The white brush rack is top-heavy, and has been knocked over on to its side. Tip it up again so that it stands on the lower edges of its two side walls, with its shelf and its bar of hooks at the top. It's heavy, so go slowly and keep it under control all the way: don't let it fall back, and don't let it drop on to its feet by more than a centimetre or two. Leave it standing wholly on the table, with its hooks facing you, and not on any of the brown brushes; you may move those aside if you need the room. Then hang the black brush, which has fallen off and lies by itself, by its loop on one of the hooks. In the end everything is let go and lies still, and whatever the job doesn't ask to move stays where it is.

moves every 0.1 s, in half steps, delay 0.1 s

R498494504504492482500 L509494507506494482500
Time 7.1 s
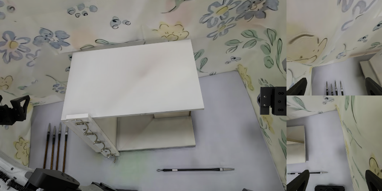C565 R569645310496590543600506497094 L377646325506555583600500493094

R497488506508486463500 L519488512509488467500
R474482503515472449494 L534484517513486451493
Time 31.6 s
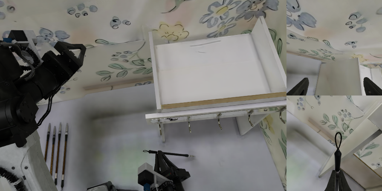C565 R485663277464521591576451542006 L442611333527551582576436515088

R519434508498526598495
R519452508496520582495
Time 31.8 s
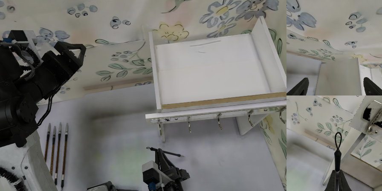C565 R486658278466513593587467536006 L442611333527551582576436515088

R519464508497516568495
R516476506497510550495
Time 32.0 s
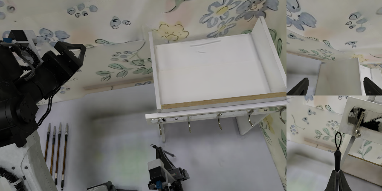C565 R487654279469508595593481532006 L442611333527551582576436515088

R514486503496508536495
R510490501497506526495
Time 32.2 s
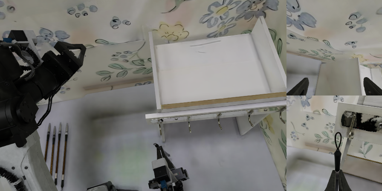C565 R487653279470506595594488531006 L442611333527551582576436515088

R510494501498504522495
R508494503498504520495
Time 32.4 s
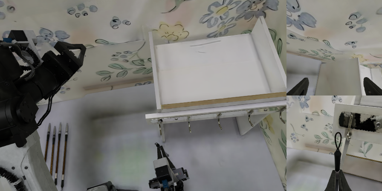C565 R488652279471505595595491530006 L442611333527551582576436515088

R508494503498502520495
R508496501498502516495
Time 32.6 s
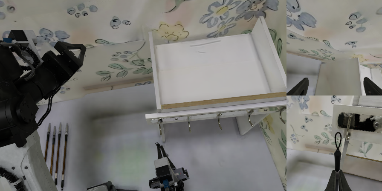C565 R488652279471505596595494529006 L442611333527551582576436515088

R506498501499502512495
R504496500499500508495
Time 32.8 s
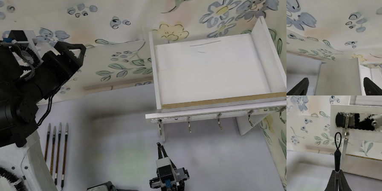C565 R488652279471504596596496529006 L442611333527551582576436515088

R504496500
hold
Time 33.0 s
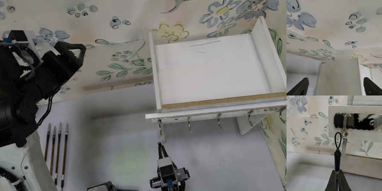C565 R489652279471504596596499529006 L442611333527551582576436515088

hold
hold
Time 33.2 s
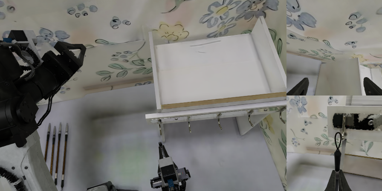C565 R489651279471503596596499529006 L442611333527551582576436515088

hold
hold
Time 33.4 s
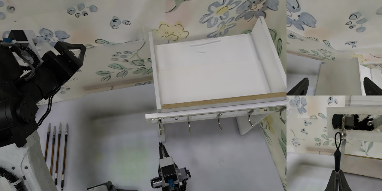C565 R489651279471503596596500529006 L442611333527551582576436515088

hold
R499506510
R500510520
R500512524
R496510524
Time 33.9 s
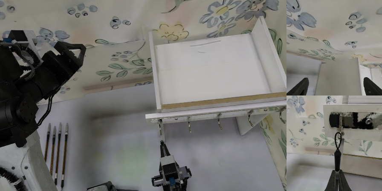C565 R490652281474503596596500526006 L442611333527551582576436515088

R489504513500494498495
R485502505500492496495
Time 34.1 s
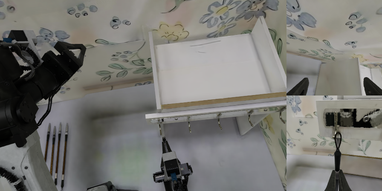C565 R491653283475503597597501525006 L442611333527551582576436515088

R486500501500492496495
R486500501500492496495
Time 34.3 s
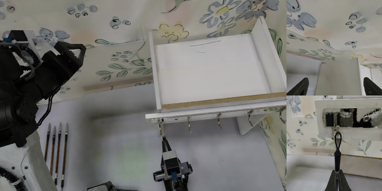C565 R491653284474503597597501526006 L442611333527551582576436515088

R488500501500494496495
R488500501500494496495
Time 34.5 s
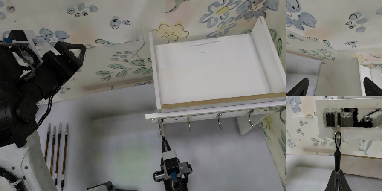C565 R491653284474503596596501526006 L442611333527551582576436515088

R490500499500496496495
R492500499
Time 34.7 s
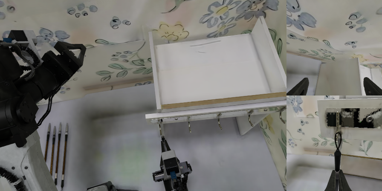C565 R490653284473504596596501527006 L442611333527551582576436515088

R494500499
R496500500
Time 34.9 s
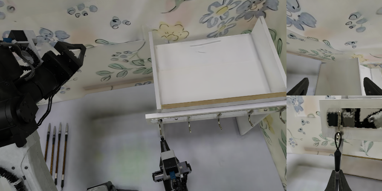C565 R490653283472504596596500528006 L442611333527551582576436515088

hold
hold
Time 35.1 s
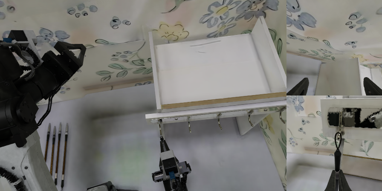C565 R490653283472504596596499528006 L442611333527551582576436515088

hold
hold
